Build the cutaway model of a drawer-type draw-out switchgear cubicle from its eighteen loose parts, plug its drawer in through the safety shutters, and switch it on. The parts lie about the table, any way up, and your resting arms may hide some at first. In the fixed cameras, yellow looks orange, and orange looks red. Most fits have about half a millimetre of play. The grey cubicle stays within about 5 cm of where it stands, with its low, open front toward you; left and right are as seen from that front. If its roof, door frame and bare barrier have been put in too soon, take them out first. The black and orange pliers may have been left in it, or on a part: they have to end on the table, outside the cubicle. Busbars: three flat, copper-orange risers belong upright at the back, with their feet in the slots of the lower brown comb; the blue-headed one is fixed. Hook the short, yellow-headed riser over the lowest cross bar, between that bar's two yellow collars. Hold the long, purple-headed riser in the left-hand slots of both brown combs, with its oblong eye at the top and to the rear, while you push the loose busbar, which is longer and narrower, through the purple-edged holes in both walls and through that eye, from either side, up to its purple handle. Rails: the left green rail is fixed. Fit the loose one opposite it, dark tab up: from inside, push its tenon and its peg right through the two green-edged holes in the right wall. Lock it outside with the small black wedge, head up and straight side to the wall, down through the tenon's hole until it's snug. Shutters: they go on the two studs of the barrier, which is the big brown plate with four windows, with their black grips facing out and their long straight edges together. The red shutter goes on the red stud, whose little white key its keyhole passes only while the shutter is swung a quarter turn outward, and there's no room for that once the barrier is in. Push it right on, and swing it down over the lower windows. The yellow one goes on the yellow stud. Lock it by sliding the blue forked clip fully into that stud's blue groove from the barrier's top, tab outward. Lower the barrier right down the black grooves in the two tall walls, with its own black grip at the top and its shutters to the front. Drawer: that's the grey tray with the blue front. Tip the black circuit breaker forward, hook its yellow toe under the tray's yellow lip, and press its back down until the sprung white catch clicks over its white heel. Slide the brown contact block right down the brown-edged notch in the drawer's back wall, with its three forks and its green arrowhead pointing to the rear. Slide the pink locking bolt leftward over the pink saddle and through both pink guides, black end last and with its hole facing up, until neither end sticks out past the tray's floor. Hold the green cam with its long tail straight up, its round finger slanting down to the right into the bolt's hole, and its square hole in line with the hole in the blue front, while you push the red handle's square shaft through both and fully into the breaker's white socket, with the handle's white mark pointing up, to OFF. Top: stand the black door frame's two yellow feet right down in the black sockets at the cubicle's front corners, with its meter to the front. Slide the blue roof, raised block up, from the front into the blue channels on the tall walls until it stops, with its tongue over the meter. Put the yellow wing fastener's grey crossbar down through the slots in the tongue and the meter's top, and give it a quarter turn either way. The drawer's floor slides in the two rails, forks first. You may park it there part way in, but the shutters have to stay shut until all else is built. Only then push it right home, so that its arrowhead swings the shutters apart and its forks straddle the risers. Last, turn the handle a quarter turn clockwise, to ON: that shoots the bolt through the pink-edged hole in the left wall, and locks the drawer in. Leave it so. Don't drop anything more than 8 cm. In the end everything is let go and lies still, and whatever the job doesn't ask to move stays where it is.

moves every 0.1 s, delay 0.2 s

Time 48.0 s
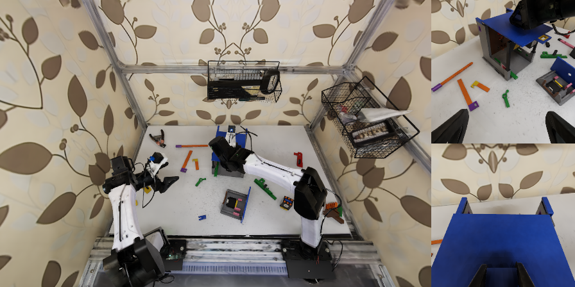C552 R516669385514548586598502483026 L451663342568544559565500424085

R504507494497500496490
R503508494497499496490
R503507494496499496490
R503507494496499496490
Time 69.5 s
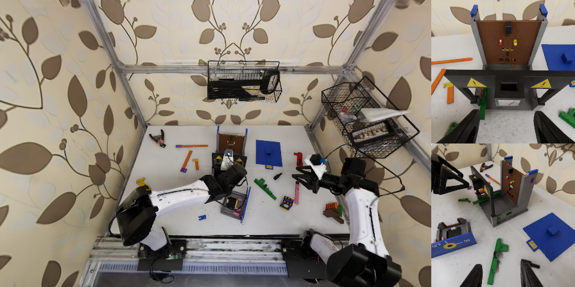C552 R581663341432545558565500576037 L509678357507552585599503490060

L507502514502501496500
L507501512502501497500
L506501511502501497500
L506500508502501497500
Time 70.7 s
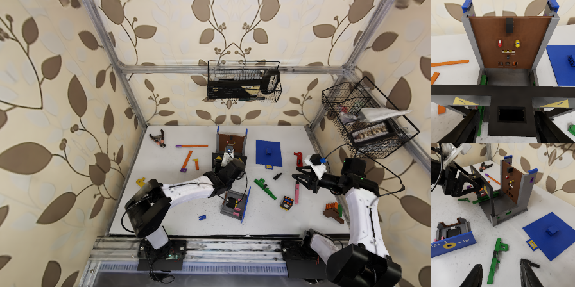C552 R581664341433545558565499576037 L511682364508552585599502489060

L503498503501500498460
L501499503501500499467
L501499503501500499467
L501499503501500499467
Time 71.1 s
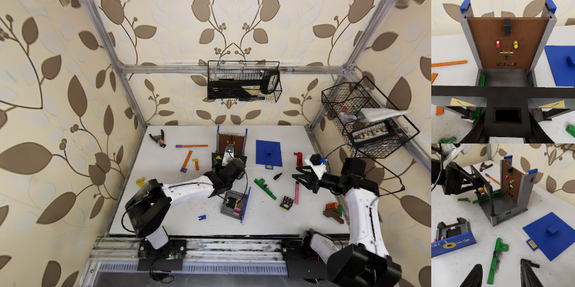C552 R581664341433545558565499576037 L511682364509552585599502489034

L501499503
L501499503
L501499503
L501499503
L501499503
L501499502
L501499503
L501499503
L503497501
L506495499501501498490
L505495499
L505495499
L505495499
L505495499
L505495499
L505495499
L505495499
L504495500
L503496501
L502496501
L502496501
L502496501
L502496501
L502496501
L502496501
L502496501
L502496501
L502496501
L502496501
L502496501
L502496501
L502497501
L502497501
L502497501
L502497501
L502497501
L500499500500500500490
L498502499500500501490
L497505498499500502490
L495507498498500503490
L496507498498500503490
L496507497498500503490
L496507497498500503490
L496507497498500503490
L496507497498500503490
L496507497498500503490
L496507498498500503490
L496507498498500503490
L496507497498500503490
L497507497498500503490
L496507497498500503490
L496507498498500503490
L496507498
L496506497
L497506497
L497506497
L497506498
L496506498
L496506498
L497506498
L497506497
L497506497
L497506498
L497506498
L497505498
L497505498
L497505498
L497505498
L499502499500500501509
L500498500501499499500
L501496500502498498500
L500493501503498498500
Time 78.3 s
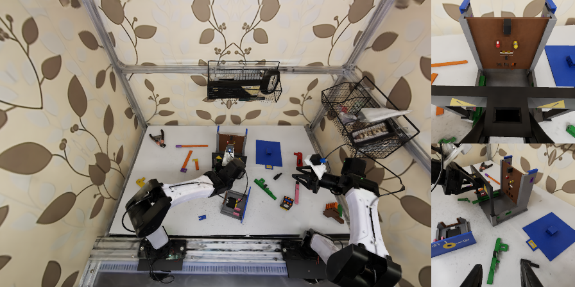C552 R581664341433545559565499576037 L511682365509552585599502489034

L501490502504497497500
L501490502504497497500
L502487503504497496500
L502484503505497495500
L502481504505497495500
L503478504506497494500
L503475505507497493500
L503474505507497493500
L503471506507496493500
L504468506508496492500
L504465506509496491500
L504465507509496491500
L503464506508496492500
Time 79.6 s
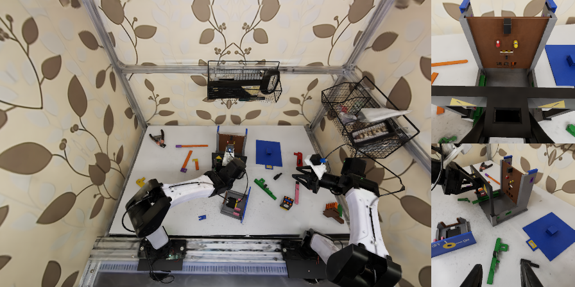C552 R581664341433545559565499576037 L511682364508552585599502489034

L503463506508497492500
L504463504507498492500
L506464503506499492500
L505463502505500493500
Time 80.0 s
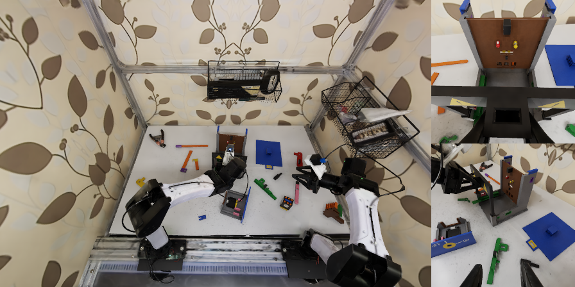C552 R581664341433545559565499576037 L511681364508553584599503489034

L505463501505500493500
L504464501505500494500
L504465501505500494500
L504463501505500494500
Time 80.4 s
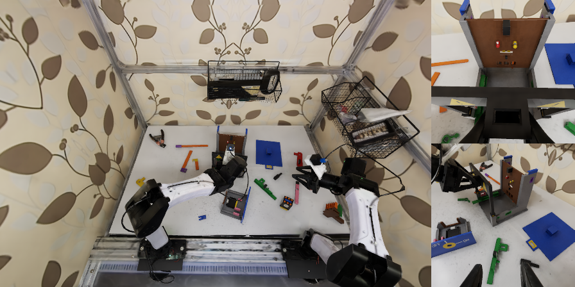C552 R581664341433545559565499576037 L511680364508555583599503488034

L504461501505500494500
L504459502506500494500
L504458502507500493500
L504460503508500493500
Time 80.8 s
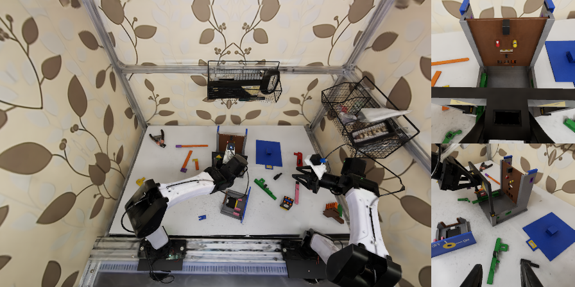C552 R581664341433545559565499576037 L511678363507558581599505488034

L502464504508499494500
L501468504508499495500
L500470504508499497500
L499471504508498497500
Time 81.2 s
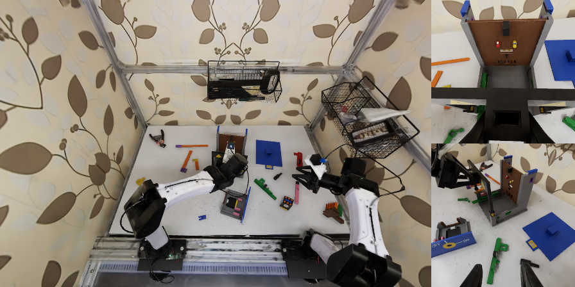C552 R581664341433545559565499576037 L511678363507558581599505488034

L499471505508498497500
L500471505508499497500
L500471505508499497500
L500471505508499497500
L500471505508499497500
L500471505508498497500
L500473505508498496500
L500476506507497495500
L500487506505497495500
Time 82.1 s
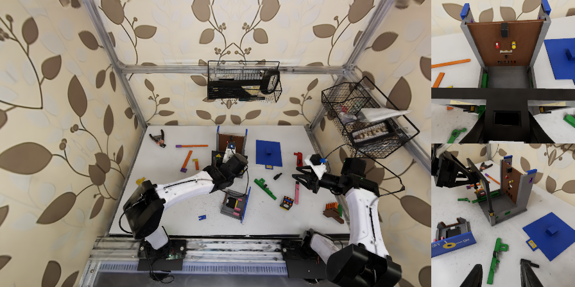C552 R581664341433545559565499576037 L511674363508556582599507486034

L503500505501498496500
L505507503499499497500
L505508502499500497500
L505509501
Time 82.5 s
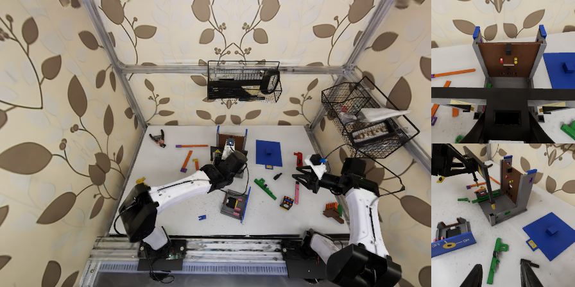C552 R581664341433545559565499576037 L510668363507551586599506488034

L504509500
L503509499
L501509498
L500507498
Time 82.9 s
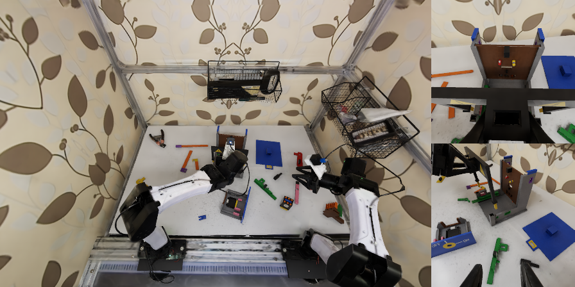C552 R581664341433545559565499576037 L511669364508550586599503489034

L500506498
L500504498
L500503499
L500501499
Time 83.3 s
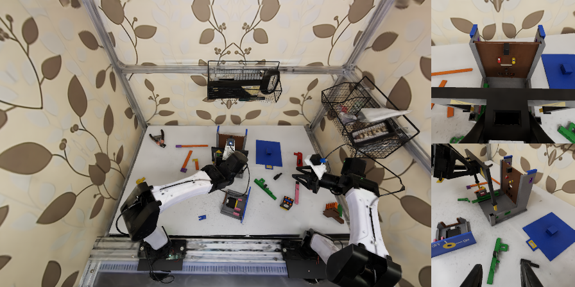C552 R581664341433545559565499576037 L511670364508552585599503489034

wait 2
L499502499499500501500
L499504497
L499504497
L498504498
L498502499
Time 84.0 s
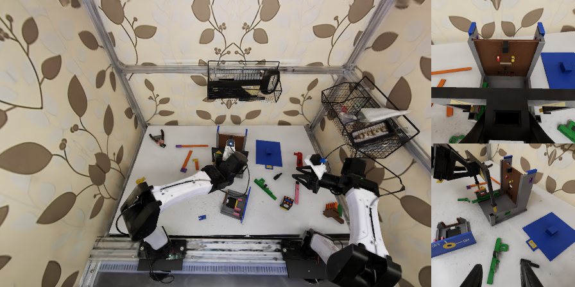C552 R581664341433545559565499576037 L511671363508552585599503488034

hold
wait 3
L499500500500500501490
hold
hold
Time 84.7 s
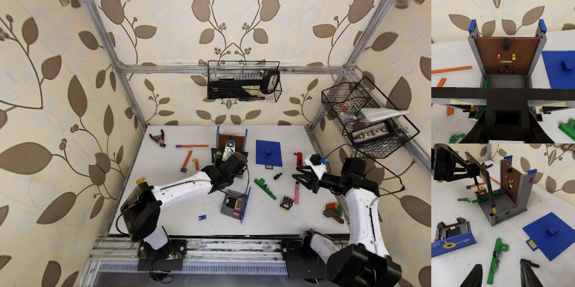C552 R581664341433545559565499576037 L511672363508553585599503488034

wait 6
L498495501498500501490
L497489501496500501490
L490478502492501504490
L485466502490503506490
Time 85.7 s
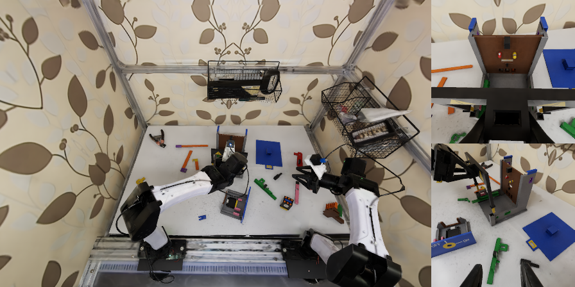C552 R581664341433545559565499576037 L510672363507555583599506488034

L471469501490503512490
L461479496491504518490
L465491491492505518490
L463489489493506519490
